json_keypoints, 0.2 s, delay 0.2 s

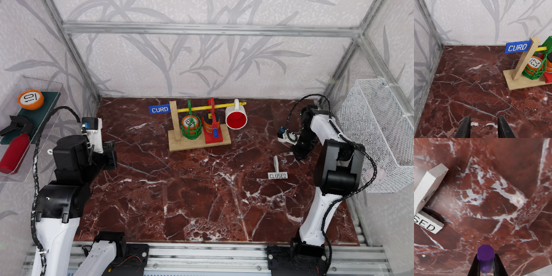R 372 -368 65, -5 -5 -100, 73 -68 0, 14. L 246 302 334, 87 0 -49, 0 -100 0, 28. Camera -146 6 945, 57 0 -82, 2 -100 1
{"right": {"points": [378.0, -362.0, 184.7, 359.8, -356.7, 65.0, 384.6, -379.9, 65.0]}, "left": {"points": [141.1, 302.0, 392.0, 246.1, 278.5, 333.7, 245.9, 326.2, 333.6]}}

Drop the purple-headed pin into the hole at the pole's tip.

{"right": {"points": [369.5, -343.8, 245.7, 390.8, -311.3, 131.7, 405.0, -325.3, 132.1]}, "left": {"points": [141.1, 302.1, 392.0, 246.1, 278.2, 333.7, 245.9, 326.6, 333.6]}}
